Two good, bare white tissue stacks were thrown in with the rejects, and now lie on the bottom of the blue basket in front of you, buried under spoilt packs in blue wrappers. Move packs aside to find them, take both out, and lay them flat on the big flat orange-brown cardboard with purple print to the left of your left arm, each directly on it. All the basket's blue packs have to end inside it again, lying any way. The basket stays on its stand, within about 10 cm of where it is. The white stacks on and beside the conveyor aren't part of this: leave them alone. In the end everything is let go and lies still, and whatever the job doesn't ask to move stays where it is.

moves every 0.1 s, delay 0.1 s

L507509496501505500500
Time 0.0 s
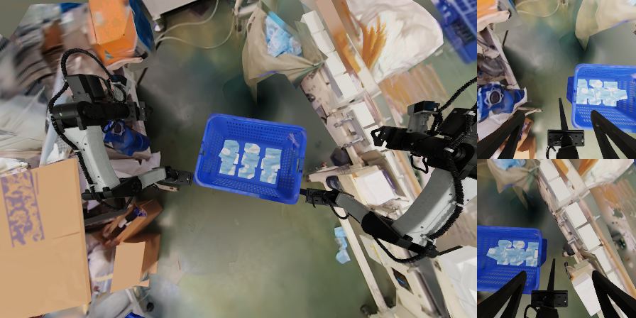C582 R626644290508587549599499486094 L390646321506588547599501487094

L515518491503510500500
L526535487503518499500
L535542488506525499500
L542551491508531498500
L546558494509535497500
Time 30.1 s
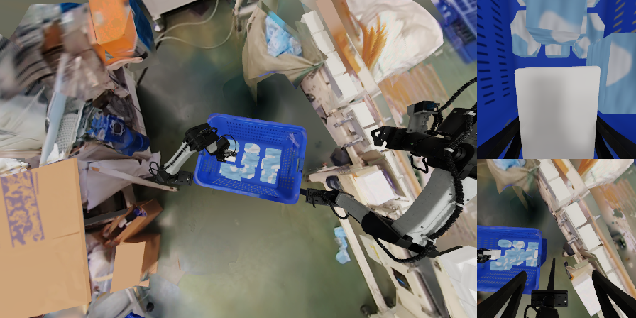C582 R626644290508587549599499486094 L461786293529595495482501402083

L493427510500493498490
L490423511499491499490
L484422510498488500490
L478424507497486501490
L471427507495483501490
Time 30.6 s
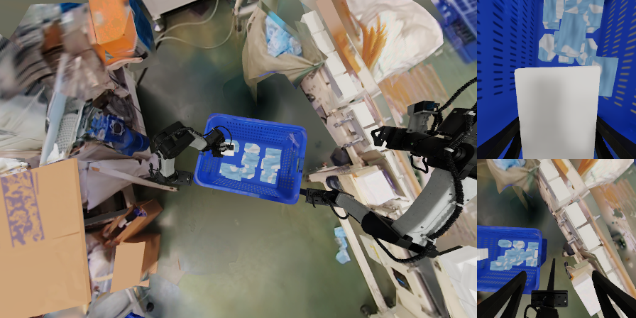C582 R626644290508587549599499486094 L460757299535594502491506401083

L467429508494481501490
L464428514495477500490
L464426518496475499490
L460428519496471498490
L457428522497469498490
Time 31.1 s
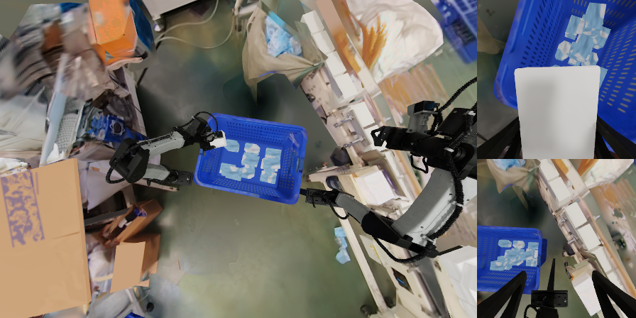C582 R626644290508587549599499486094 L448722307538592514522506403083

L450432521498465497490
L445436519498463497490
L441440517498460496490
L438441517499459496490
L434444514501457496490
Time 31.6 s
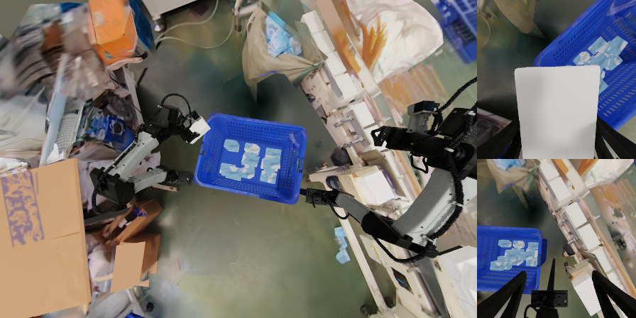C582 R626644290508587549599499486094 L426695316532589532565504424083

L431446511502456496490
R491508497501496500500 L428450506503455497490
R483516495502492500500 L426451504504455498490
R472533494503486500500 L424455498505455499490
R463539496506480499500 L422457494506455499490
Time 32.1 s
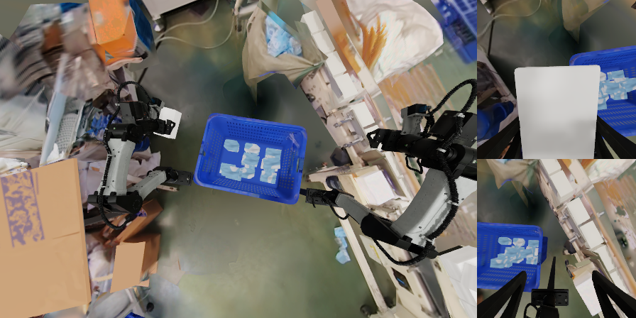C582 R623649288506588546599499489094 L397677319511587547597501475083

R456549500507475500500 L421461488506456500490
R452553505508472501500 L421462484506457501490
R450556508509471502500 L421470481502460501490
R448556509510470502500 L420478478499461500490
R447557509510470503500 L421480472499464500490
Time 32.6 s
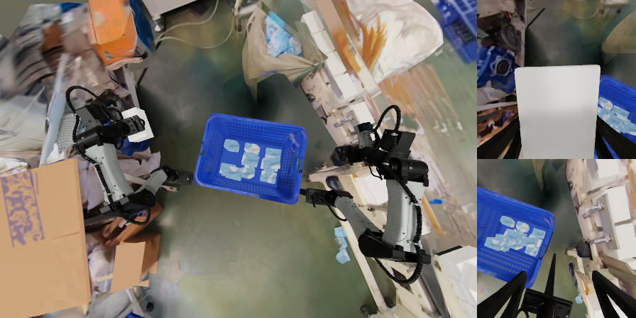C582 R607676283492590543598500519094 L365665311483586548594499535083

R447557510509470503500 L423481467500465501490
R446562509507471504500 L428478459501468502490
R446566508505471504500 L430475455502470504490
R445567506505471505500 L432478450502472504490
R445563506507471506500 L434481447501474504490
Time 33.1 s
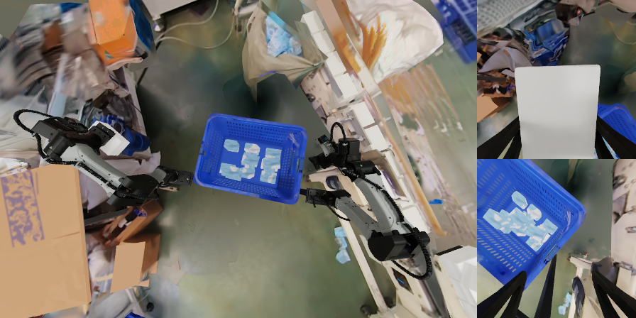C582 R588706280476591533585503553094 L336660292463587532564499577083

R444558508509471507500 L437483444500476503490
R442556509510471508500 L439483443501478504490
R437553516512471510500 L441485441501480504490
R433549521514471511500 L442486438501481505490
R432550520514471512500 L442488437500482505490
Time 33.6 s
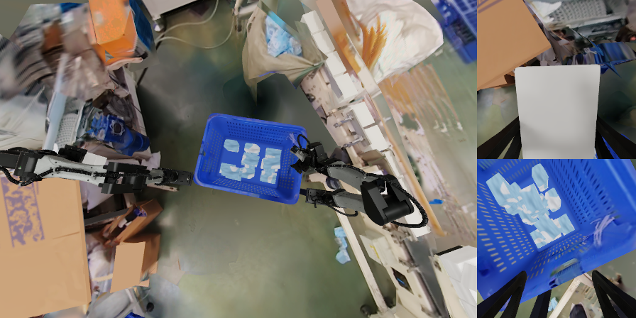C582 R570736277466592518562507579094 L314656265454588513526500596083

R432551518513471513500 L442489435500483505490
R431552517512471513500 L442493433499484505490
R432554512510470513500 L442496431499484504490
R436554506508471512500 L445502433499485503490
R442554500505472510500 L446506435499487502490
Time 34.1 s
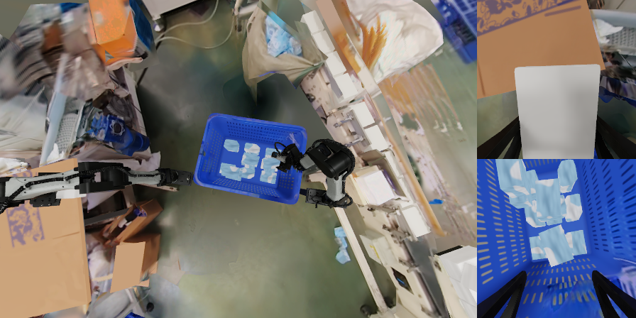C582 R549764279456590509531505595094 L296656236453588499496500600083

R452550495502475508500 L451510443499489501490
R460547490500477506500 L454512449499491500490
R470536490500482505500 L466506461499493501490
R477528491499485505500 L476499470498494502490
R487516490498489504500 L486495481498496502490
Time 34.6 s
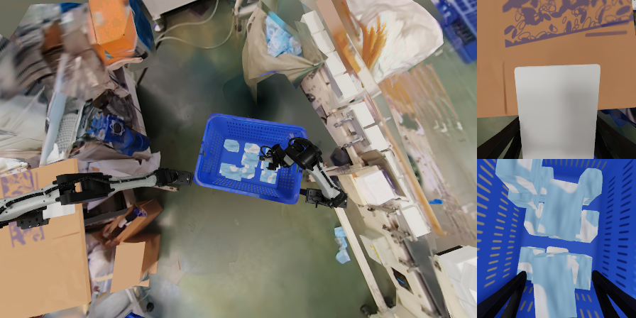C582 R533784281450587502507501600094 L280660216455589492482499598083

R493508490498492503500 L489495489498498502490
R497504487497494502500 L490499493
R499504487496495501500 L490504493
R499504486496495501500 L489505493
R499504486496496501500 L488503493
